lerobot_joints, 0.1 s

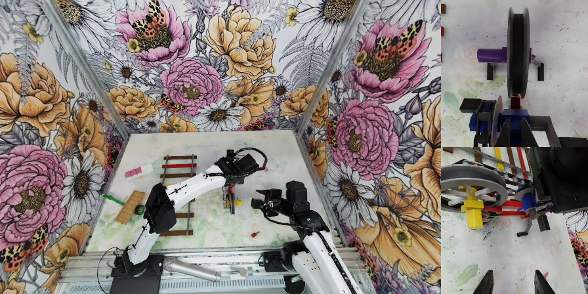R joints 8 39 29 -31 -31 -71, 216 -189 170, 58 60 -56, 77 -18 61, 40. L joints -58 128 120 -65 -25 -54, 327 -80 149, 51 0 -86, 1 -100 0, 10. Camera -98 -26 885, 63 -1 -77, -3 -100 0
{"right_j1.pos": 7.6, "right_j2.pos": 38.6, "right_j3.pos": 28.9, "right_j4.pos": -31.3, "right_j5.pos": -31.3, "right_j6.pos": -71.3, "right_grip.pos": 43, "left_j1.pos": -57.8, "left_j2.pos": 127.6, "left_j3.pos": 119.6, "left_j4.pos": -64.8, "left_j5.pos": -25.1, "left_j6.pos": -53.9, "left_grip.pos": 10}

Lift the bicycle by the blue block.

{"right_j1.pos": -4.9, "right_j2.pos": 50.1, "right_j3.pos": 24.9, "right_j4.pos": -5.9, "right_j5.pos": -54.1, "right_j6.pos": -82.2, "right_grip.pos": 38, "left_j1.pos": -57.8, "left_j2.pos": 127.6, "left_j3.pos": 119.6, "left_j4.pos": -64.8, "left_j5.pos": -25.1, "left_j6.pos": -53.9, "left_grip.pos": 0}
